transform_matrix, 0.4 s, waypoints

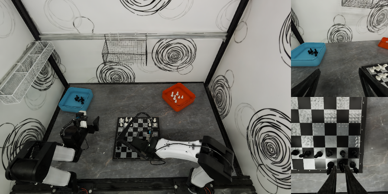R 164 -90 52, 34 -1 -94, -1 -100 1, 19. L 352 259 128, 97 -16 -16, -16 -99 2, 90. Camera -135 -55 896, 64 -2 -77, -2 -100 0
right matrix: 0.941 -0.010 0.337 0.164 -0.007 -1.000 -0.009 -0.090 0.337 0.006 -0.941 0.052; gripper: 0.019
left matrix: 0.164 -0.159 0.974 0.352 -0.003 -0.987 -0.161 0.259 0.987 0.023 -0.162 0.128; gripper: 0.090

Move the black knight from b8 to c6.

right matrix: 0.941 -0.012 0.338 0.163 -0.010 -1.000 -0.008 -0.092 0.338 0.004 -0.941 0.046; gripper: 0.018
left matrix: 0.163 -0.159 0.974 0.352 -0.003 -0.987 -0.161 0.259 0.987 0.023 -0.161 0.128
